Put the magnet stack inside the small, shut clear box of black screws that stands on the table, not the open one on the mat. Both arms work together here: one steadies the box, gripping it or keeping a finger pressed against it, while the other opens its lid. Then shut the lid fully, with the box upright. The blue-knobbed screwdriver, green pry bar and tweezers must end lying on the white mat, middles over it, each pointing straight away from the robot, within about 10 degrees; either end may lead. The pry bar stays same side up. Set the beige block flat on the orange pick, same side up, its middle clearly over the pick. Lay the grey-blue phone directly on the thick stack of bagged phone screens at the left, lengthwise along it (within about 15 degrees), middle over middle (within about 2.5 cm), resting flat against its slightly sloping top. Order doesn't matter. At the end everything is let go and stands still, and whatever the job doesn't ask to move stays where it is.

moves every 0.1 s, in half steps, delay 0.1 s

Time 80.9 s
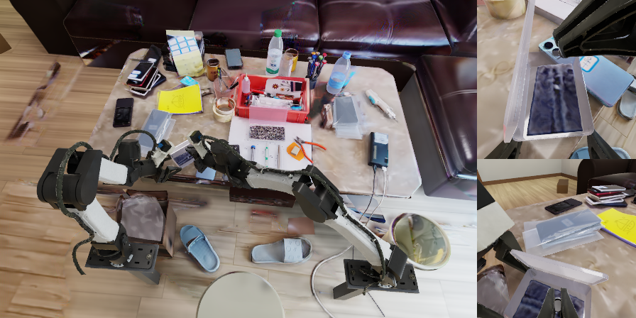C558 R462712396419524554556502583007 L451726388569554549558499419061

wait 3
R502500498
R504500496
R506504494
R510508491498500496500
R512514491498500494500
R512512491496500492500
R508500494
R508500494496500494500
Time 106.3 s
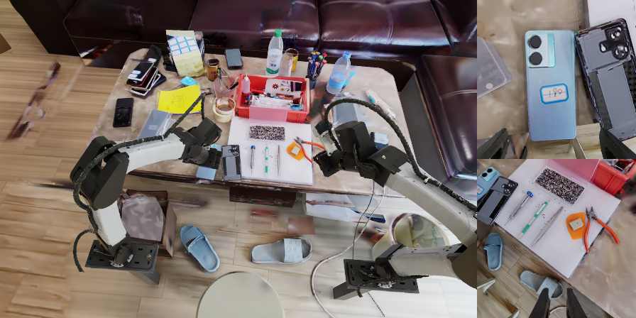C558 R567685369467577555587501550017 L479718387511592538598498478083

L498494506506498502500
L500496504
L500496504
hold
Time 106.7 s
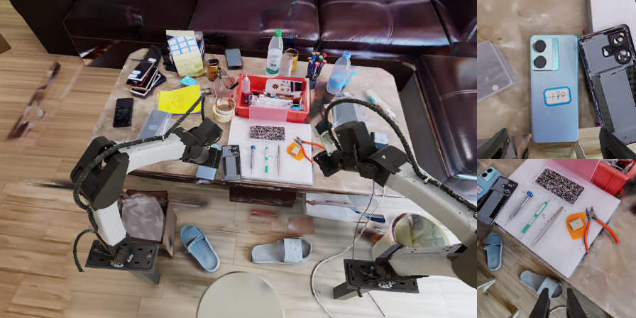C558 R567685369467577555587501550017 L479718388508591541598500479083

L504498502
L504498502
hold
hold
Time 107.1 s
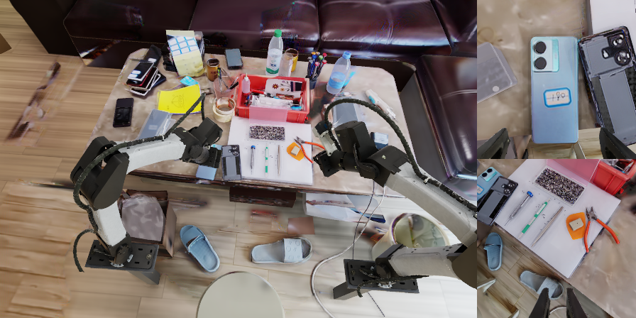C558 R567685369467577555587501550017 L479718388509591541598500479083

hold
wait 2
L500508500
L500518502
L498540506
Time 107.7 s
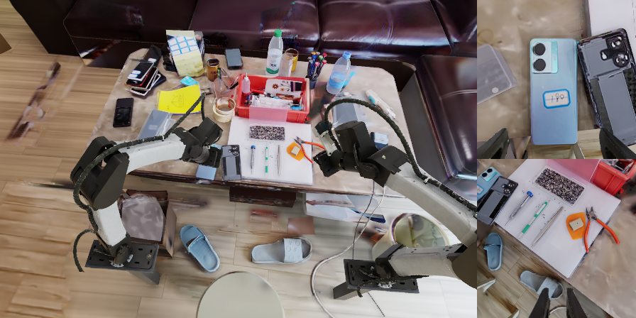C558 R567685369467577555587501550017 L479717389509590542598499479083

L496562508498498502500
L494572504
L496566502
L496550502
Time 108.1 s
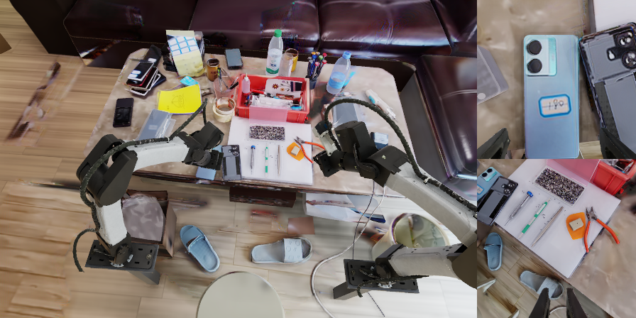C558 R567685369467577555587501550017 L480724389509591541598500479083

L498544502
L496542500
L494542500
L494534498
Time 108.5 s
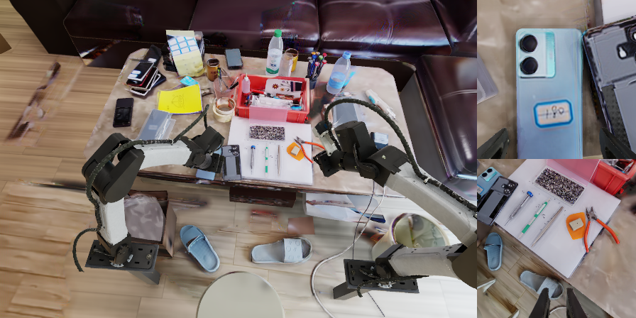C558 R567685369467577555587501550017 L480730390510590542598499479083

L494528498
L492520496
L490520495
L490520493
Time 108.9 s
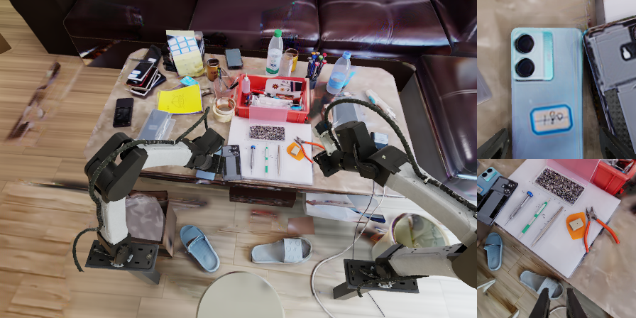C558 R567685369467577555587501550017 L481731391510590543598499479083

L490518493
L490518493
L488518493
L490518495
L492512496
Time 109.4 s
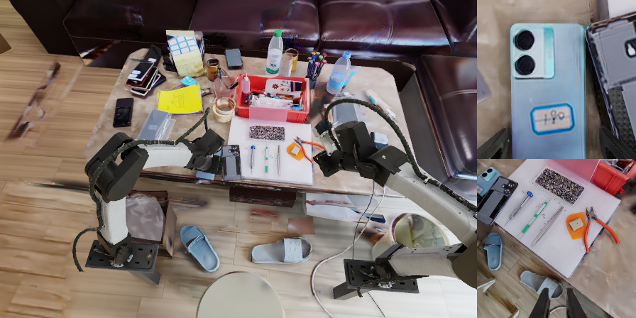C558 R567685369467577555587501550017 L480733390510590542598499479084

L496504500
hold
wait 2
L498498502500500500492
L498498500500500500492
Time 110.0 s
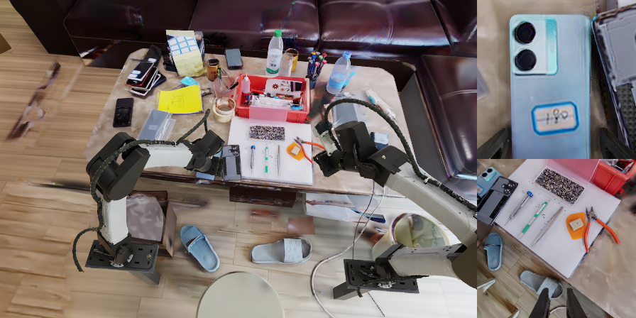C558 R567685369467577555587501550017 L480734389509591541598500480082

L500498500500500500484
L500498500500500500484
L500498500500500498484
L500498500500500500492
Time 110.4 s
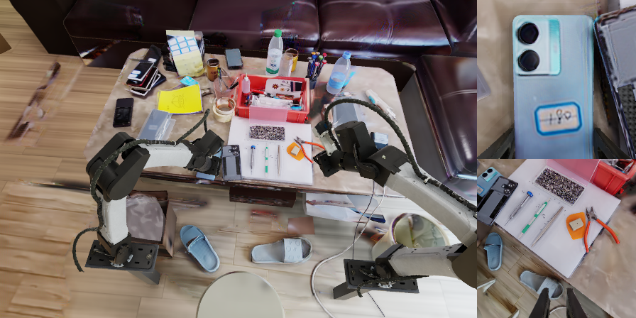C558 R567685369467577555587501550017 L479734390509591541598500480071

L500500500500500500492
L500498500500500500492
L498494500
L492492500
L486490501500498500490
L480484501500496500490
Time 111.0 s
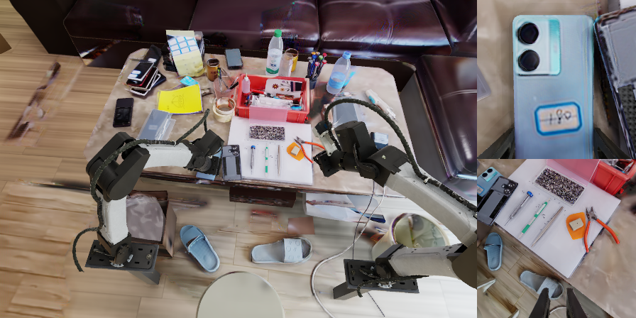C558 R567685369467577555587501550017 L479734390508591541598500480071

L478478499500494500490
L482460497
L488444499
L486416505
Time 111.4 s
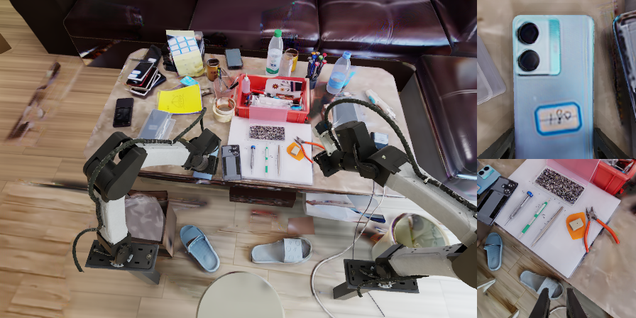C558 R567685369467577555587501550017 L476733389506592540598501482071

L487390515506500496490
L464382538512502493490
L443390555514506493490
L408420569514508497490
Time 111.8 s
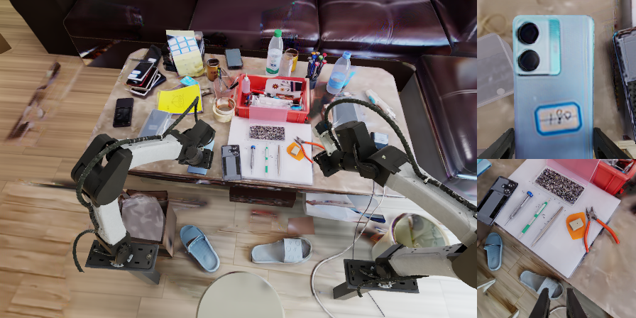C558 R567685369467577555587501550017 L470723391506592540599501484071

L390442576514512499490
L390454580516518499490
L398456582520520499490
L412460579522524497490
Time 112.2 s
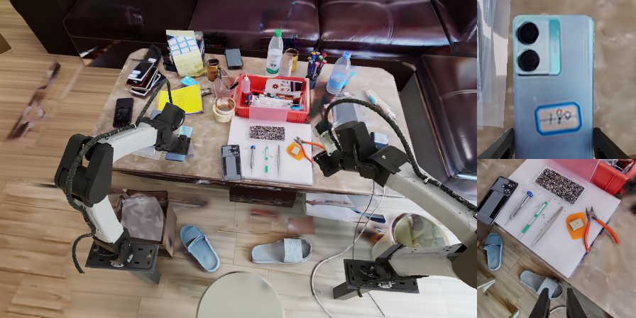C558 R567685369467577555587501550017 L449719402504591540599503485071

L422464580524524497490
L425468584524524497490
L423474588524522497490
L431480590522520497490
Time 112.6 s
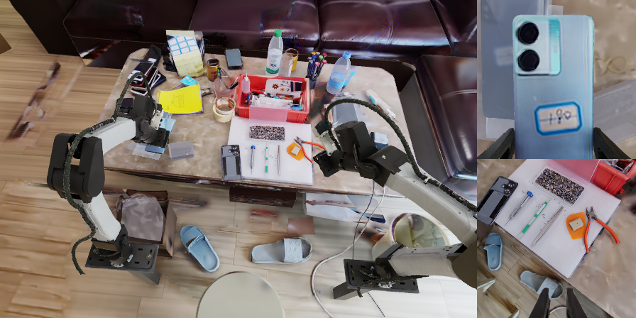C558 R567685369467577555587501550017 L431718410505590543598504481071

L441480587524520497490
L472484572524518497490
L499488556522516497490
L516484543520514497490
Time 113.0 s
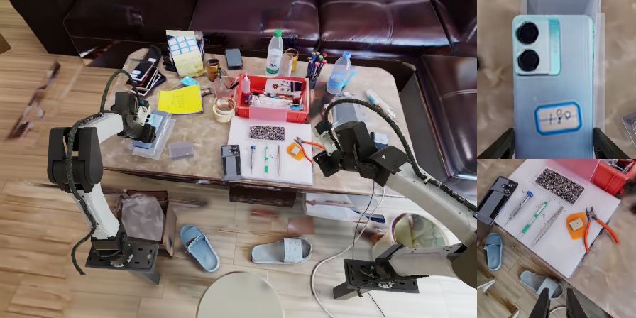C558 R567685369467577555587501550017 L419722417506589545597504478071

L518484539518512495490
L518482533516510495490
L518482529516508495490
L518480527514506495490
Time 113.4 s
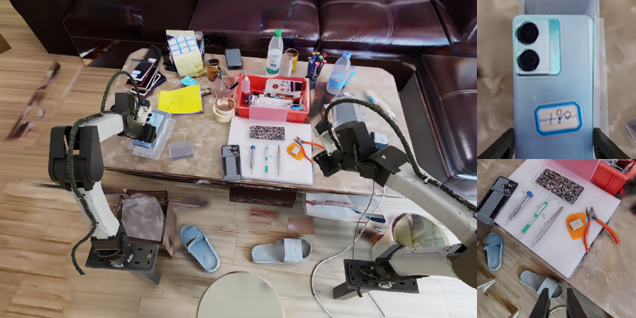C558 R567685369467577555587501550017 L419723418508588546597505475071

L517480525514506495490
L517480525514506495490
L517480525512506495490
L513482521512504497490
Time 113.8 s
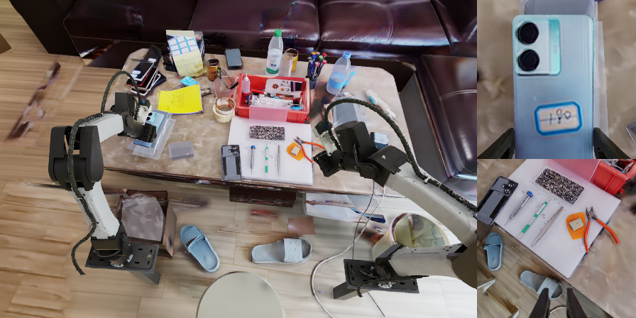C558 R567685369467577555587501550017 L419722419508587548597505475071

L509486516508504498490
L507488512506502498490
L504492508
L502494504
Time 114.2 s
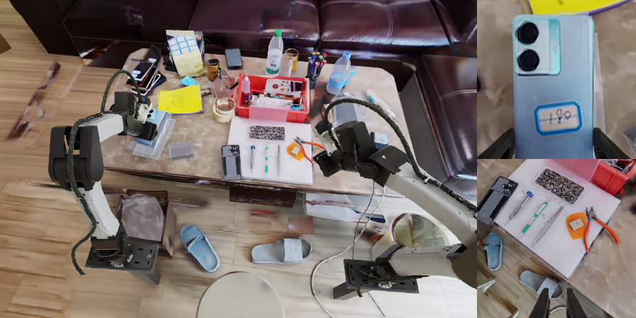C558 R567685369467577555587501550017 L420721421510585551596504474071

L500494504
L500494504
L500494504
L500494504
L500496502
hold
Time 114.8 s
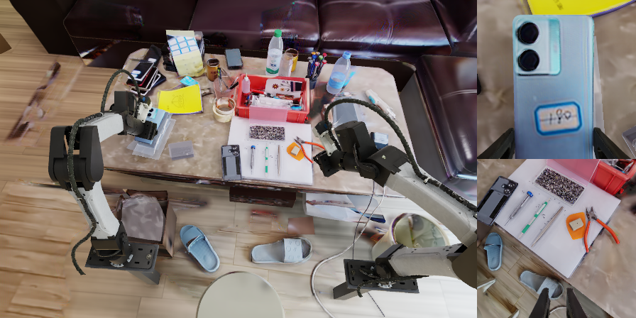C558 R567685369467577555587501550017 L420720422511585552596504473071

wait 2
L500506498
L500512498
L500522498
L500532498
L500536498
L500540492
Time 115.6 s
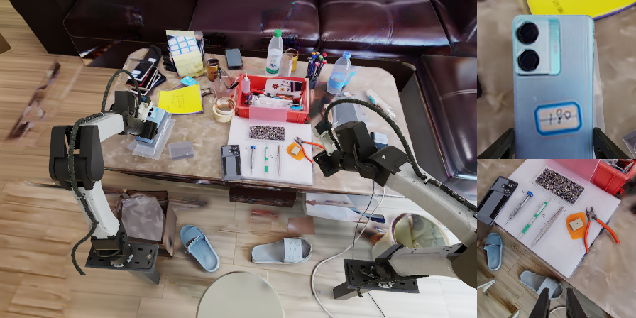C558 R567685369467577555587501550017 L420721423511584553596504473071

L499534490
L499530490
L499524490
L499522490
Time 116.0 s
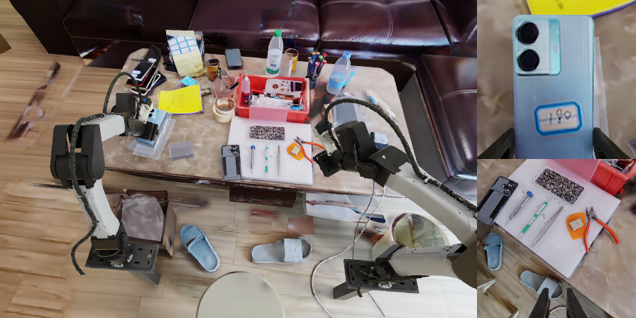C558 R567685369467577555587501550017 L420723423511584553596504473071

L499522488
L499524486
L499520488
L500514492
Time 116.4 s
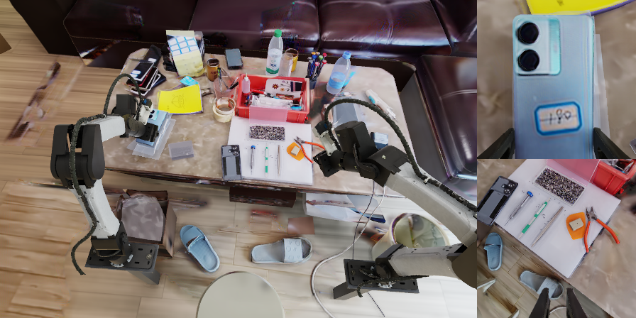C558 R567685369467577555587501550017 L420725422511585552596504473071

L500504498
hold
hold
hold
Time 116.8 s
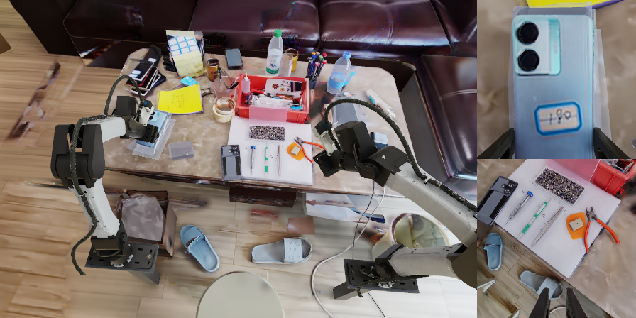C558 R567685369467577555587501550017 L420725422511585552596504473071

L500502498500500502516
L500502498498500502516
L498502498498500502512
L496504492
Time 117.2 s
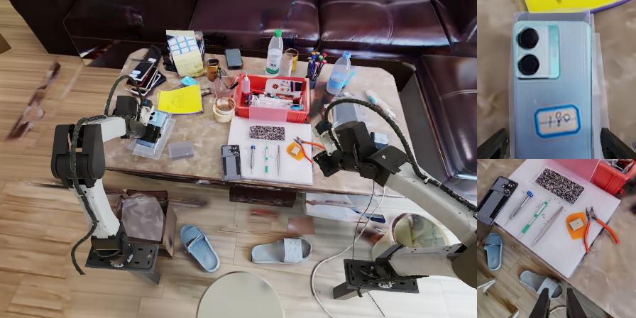C558 R567685369467577555587501550017 L421725423511584553596504473085

L496504492
L496504492
L496490492
L498474494
L498436492
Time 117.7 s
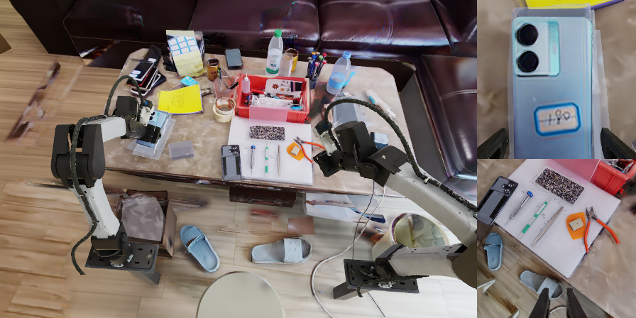C558 R567685369467577555587501550017 L421726422510585551596504473086

L498396496
L497370474
L495362450
L494388430
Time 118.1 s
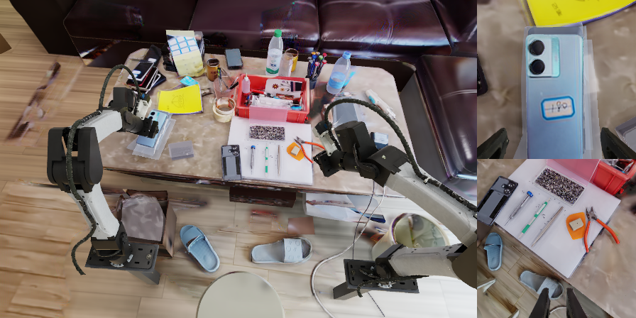C558 R567685369467577555587501550017 L420714421510585552596505473086

L494416428
L497450442
L495472454494500498500
L496486470
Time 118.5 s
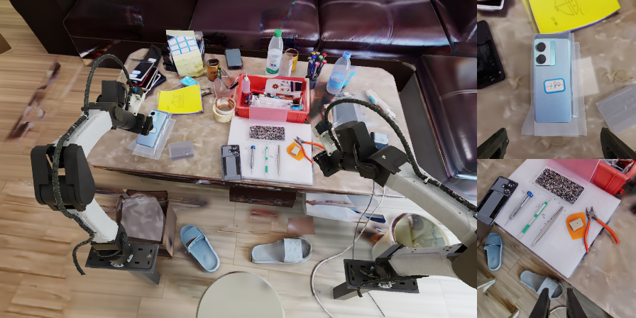C558 R567685369467577555587501550017 L421700413510584553596505473086

L497492480
L495492486
L495492488
L495490490
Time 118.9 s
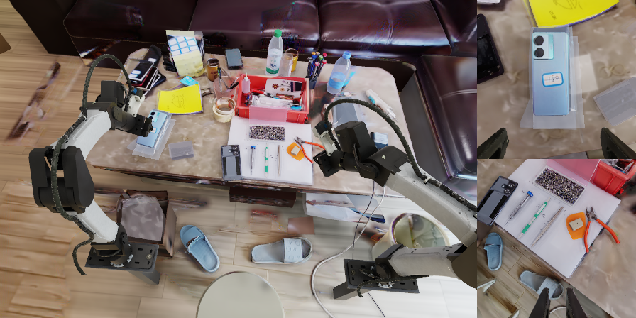C558 R567685369467577555587501550017 L421700411510585551596505473086

L496490492
L498490492
L500494494
L502498496
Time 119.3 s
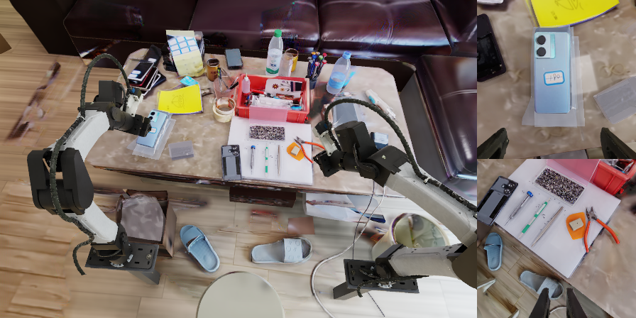C558 R567685369467577555587501550017 L420698410510585552596505474086

hold
hold
hold
hold
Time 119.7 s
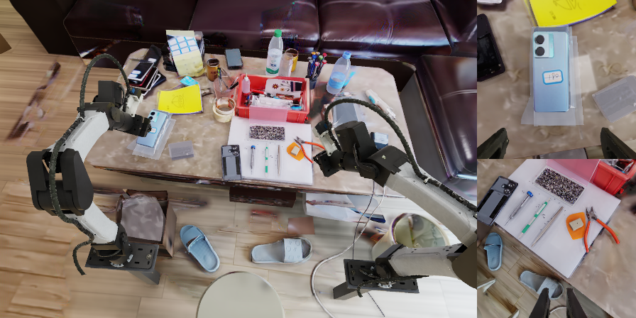C558 R567685369467577555587501550017 L420698409511585552596504473086

hold
hold
hold
hold
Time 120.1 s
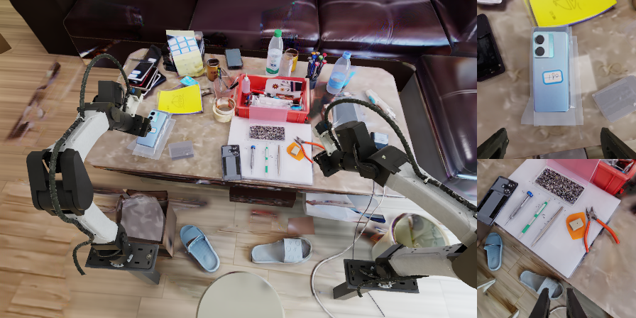C558 R567685369467577555587501550017 L420698409511585552596504473086

hold
hold
hold
hold
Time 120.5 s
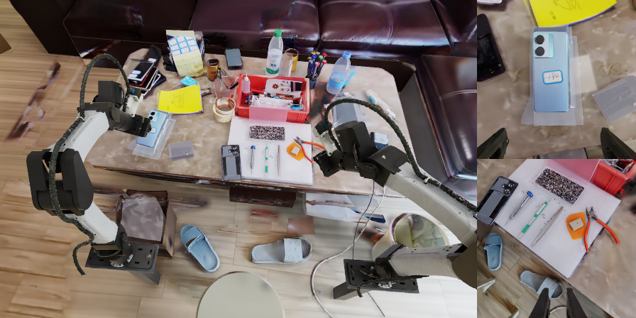C558 R567685369467577555587501550017 L420698409511585552596504473086

hold
hold
hold
hold
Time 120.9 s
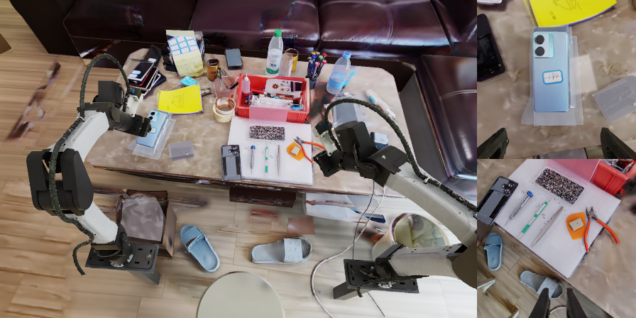C558 R567685369467577555587501550017 L420698409511585552596504473086

done
